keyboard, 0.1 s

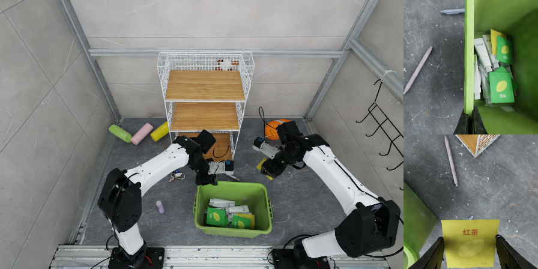R 264 704 424, -24 94 25, 68 -2 73, 61. L 49 727 367, 49 86 -13, -7 -11 -99, 3. Camera 883, 0 76 65, 100 0 0

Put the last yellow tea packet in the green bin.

R> a2 r9 s11 i1 q2 x40 L> x3
